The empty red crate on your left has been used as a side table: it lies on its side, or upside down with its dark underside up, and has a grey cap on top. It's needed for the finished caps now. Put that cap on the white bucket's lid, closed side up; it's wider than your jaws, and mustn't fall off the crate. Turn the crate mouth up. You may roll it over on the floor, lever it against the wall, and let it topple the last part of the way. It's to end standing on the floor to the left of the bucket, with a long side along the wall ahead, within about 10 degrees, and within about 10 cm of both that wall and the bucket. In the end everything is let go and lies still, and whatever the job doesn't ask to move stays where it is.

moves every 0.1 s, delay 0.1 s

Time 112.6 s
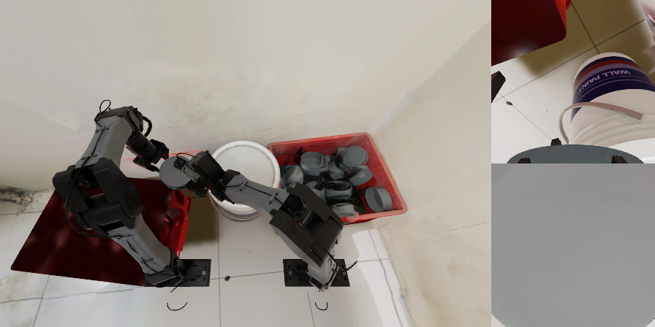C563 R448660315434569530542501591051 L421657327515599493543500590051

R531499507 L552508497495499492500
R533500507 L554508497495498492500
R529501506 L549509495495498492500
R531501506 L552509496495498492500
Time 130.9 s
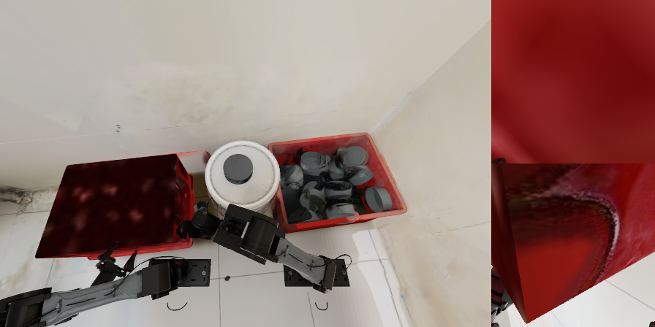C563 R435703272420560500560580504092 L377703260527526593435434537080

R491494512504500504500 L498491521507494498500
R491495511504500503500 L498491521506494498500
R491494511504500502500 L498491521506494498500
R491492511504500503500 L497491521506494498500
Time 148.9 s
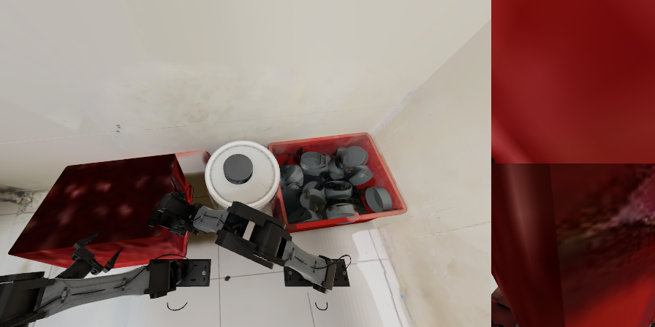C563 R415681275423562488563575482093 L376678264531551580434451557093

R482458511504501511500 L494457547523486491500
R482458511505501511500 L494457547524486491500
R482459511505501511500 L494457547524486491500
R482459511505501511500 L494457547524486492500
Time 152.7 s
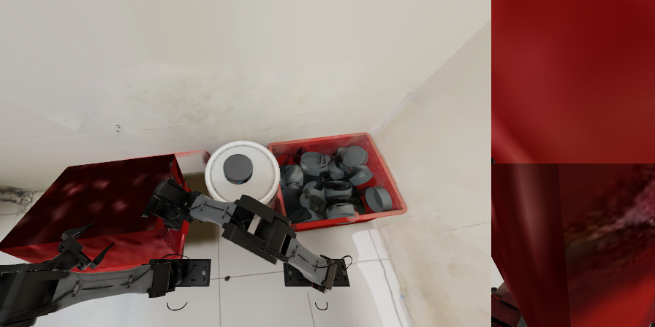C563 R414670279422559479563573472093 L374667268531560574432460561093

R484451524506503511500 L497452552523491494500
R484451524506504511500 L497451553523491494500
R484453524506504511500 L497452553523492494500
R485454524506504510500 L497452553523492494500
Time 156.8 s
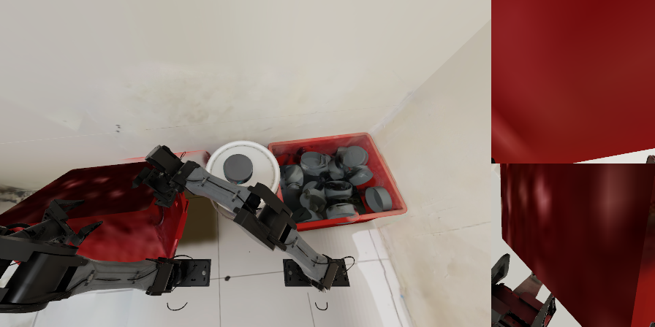C563 R411650296419555479559571461093 L371651283533572561429476566093

R517559512497505487500 L506472540519500498500
R522555511497504488500 L506472540519500499500
R526552510497504489500 L506472540519500499500
R530552508497503488500 L506472540519500499500
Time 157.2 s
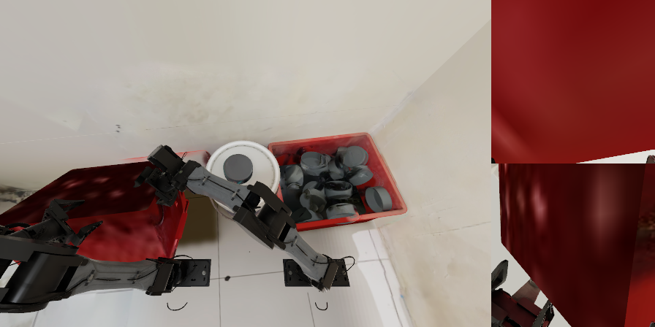C563 R412653298420556480559570460093 L371651283533572561429477566093

R524542498496501491500 L506472540519500499500
R517529489496498494500 L506472540519500499500
R514524488496497495500 L506472540519500499500
R512520485495496496500 L506472540519500499500
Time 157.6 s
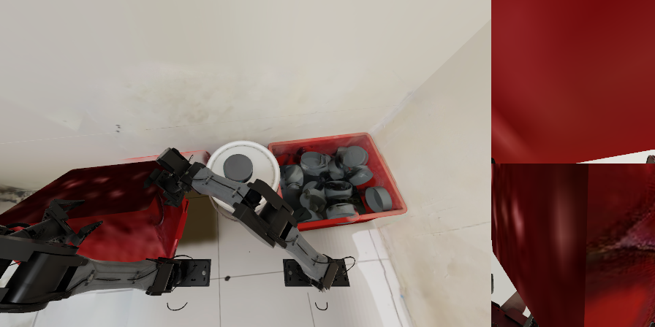C563 R416658298421558479560568458093 L371651283533572561429477566093

R511521483495496496500 L506472540519500499500
R511523482495496496500 L506472540519500499500
R511525485495497495500 L506472540519500499500
R510525485495497495500 L506472540519500499500
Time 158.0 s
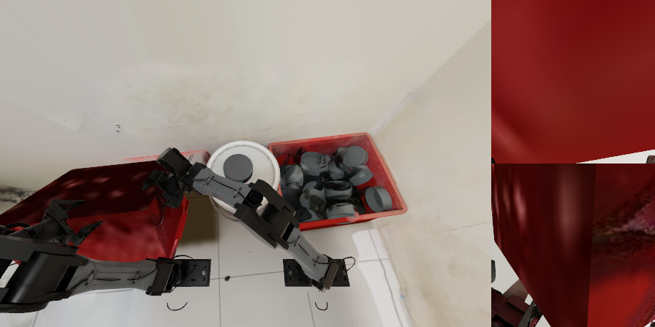C563 R416656296420555476559569459092 L371651283533572561428477566093

R510525484495497494500 L506472540519500499500
R510525483494498494500 L506472540519500499500
R510524483494498495500 L506472540519500499500
R510524483494497495500 L506472540519500499500
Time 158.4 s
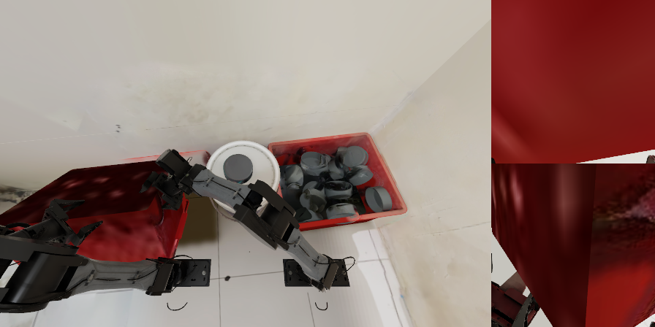C563 R415655293419552473559570459092 L371651283533572561428477566093

R511526486495498494500 L506471540519500499500
R511526489495499493500 L506472540519500499500
R512527491496500492500 L506472540519500499500
R511527492496500492500 L506472540519500499500
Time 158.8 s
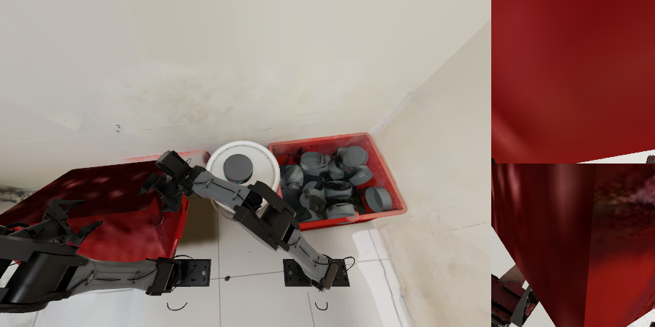C563 R415655291419551470559570460092 L371651283533573561428477566093

R511527492496500492500 L506472540519500499500
R511527493496500492500 L506472540519500499500
R510524494497500494500 L506471540519500499500
R506517497498500496500 L506472540519500499500
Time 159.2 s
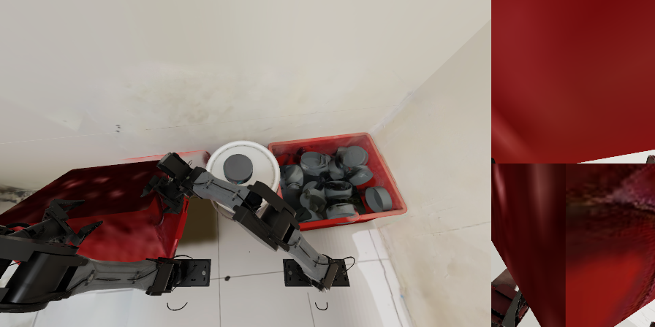C563 R417658290421553469561567458092 L371651283533573561428477566093

R503511499 L506472540519500499500
R501506500 L506472540519500499500
R501506500 L506472540519500499500
R501506500 L507472540519500499500
R501506500 L506472540519500499500
R501506500 L506472540519500499500
R501506500 L506472540519500499500
R500505500 L506471540519500499500
R500505501 L506472540519500499500
R500504501 L506472540520500499500
R500504500 L506471540519500499500
R500504500 L506472540519500499500
R500504500 L506472540519500499500
R500504501 L506472540520500499500
R500504501 L506472540520500499500
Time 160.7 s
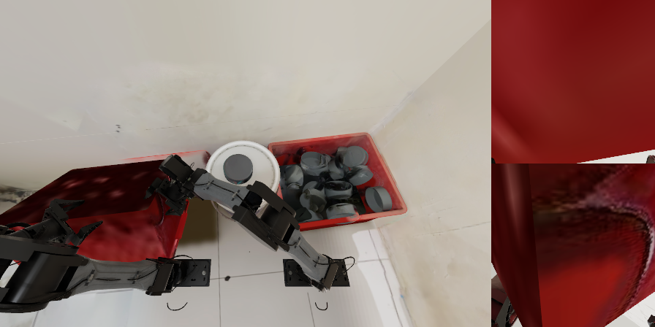C563 R418660289422554468563565457092 L371651283533573560428477566093

R500502501 L506472540519500499500
L506472540519500499500
L506472540520500499500
L506472540520500499500
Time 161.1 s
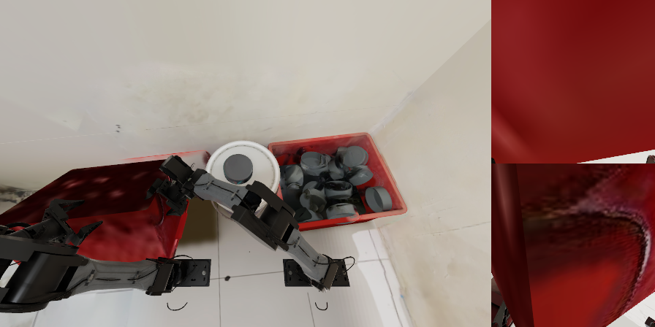C563 R418661289423555468563564457092 L371651283533573560428477566093

R494499500 L507473540517501499500
R489498500 L507474540515501499500
R485497499 L507473541516501499500
R482493499 L507473541517501498500
R481486499501501503500 L507472542519500498500
R481481498501500505500 L507472543520500498500
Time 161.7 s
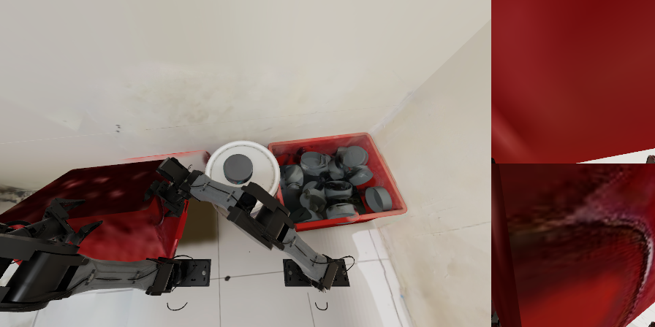C563 R415663288424556467565564458092 L371651283533574558429479567093

R483476499502500506500 L508471544520500497500
R484472500502500507500 L508470546521500497500
R486471503502501507500 L508469548522500496500
R487470505502501508500 L509468549523500496500
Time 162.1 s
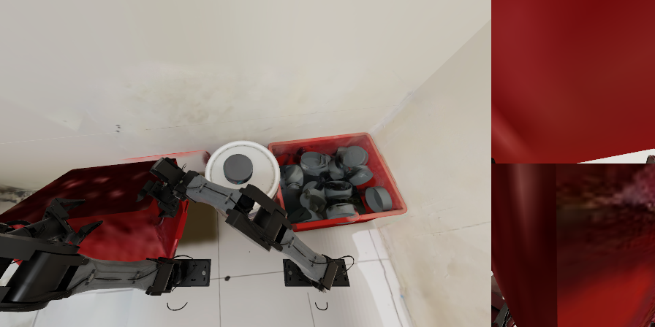C563 R411660287422554467563567460092 L371651283533574558429479567093

R490473506501501506500 L509467551522500496500
R489472507500501506500 L509467553521500496500
R489472509499501506500 L509466555520500495500
R489472510498501506500 L509466556520500495500
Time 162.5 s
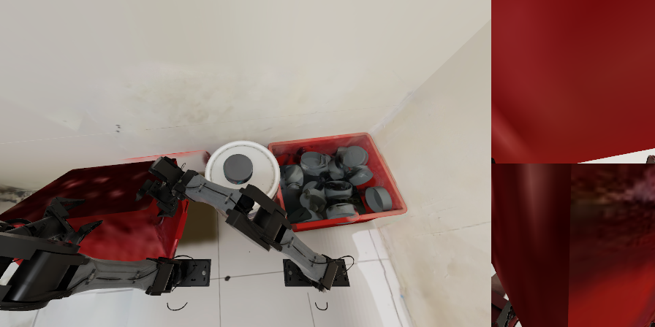C563 R411659288422554467563567460092 L371651284533576556429480568093

R489474510498501506500 L509467557520500495500
R489475509497500506500 L509468556520500494500
R489477508497500505500 L510469556519500494500
R489479508497500505500 L510471556518500495500
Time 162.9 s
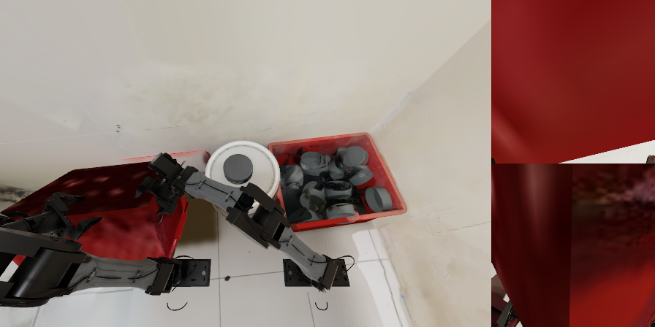C563 R410658290422553467563565458092 L371649286532578554429482568093

R490481507497500504500 L510473555517500495500
R490482506496500504500 L511475554516501495500
R491484507496500504500 L511476555515501495500
R491485507496500504500 L511477555515501495500
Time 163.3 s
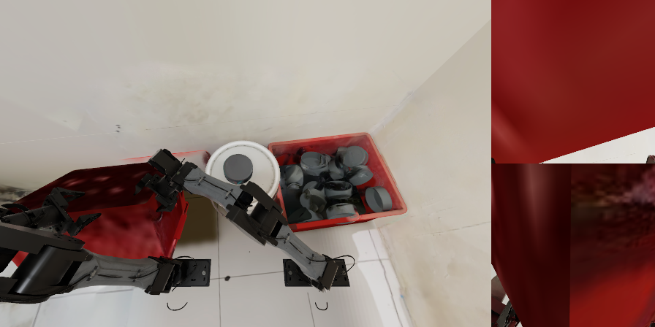C563 R410657292423553465564563455092 L371648289531580551430484569093

R491487506496499503500 L511479554514501495500
R491489505496499503500 L511481553514501495500
R492490502497499503500 L512483550515501494500
R493490500498500503500 L512485546516501494500
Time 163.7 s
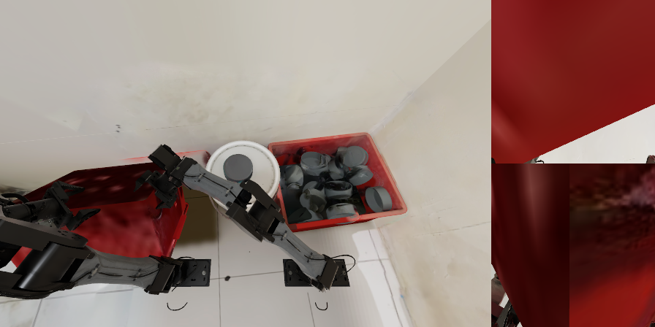C563 R410656294423552463564560452092 L370646292529583547430485570093

R493491499499500503500 L512486544517501493500
R493491498499500503500 L512486544517502493500
R493491498499500503500 L512486544517502493500
R493491498499500503500 L512486544517502493500
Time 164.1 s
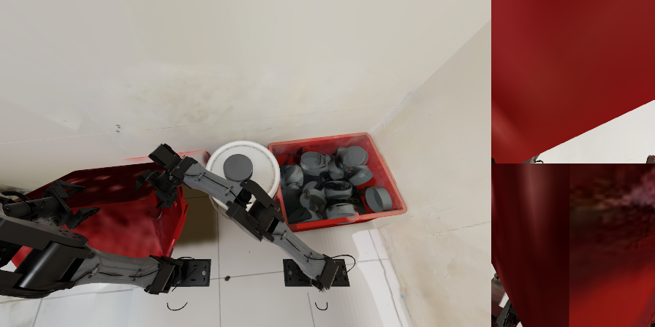C563 R410656295423552462564560452092 L370646293529583547430485570093

R493491498499499503500 L512486544517502493500
R493491498500499503500 L512486544517502493500
R493491498500499503500 L512486543517502493500
R493491497500499503500 L512487542517502493500
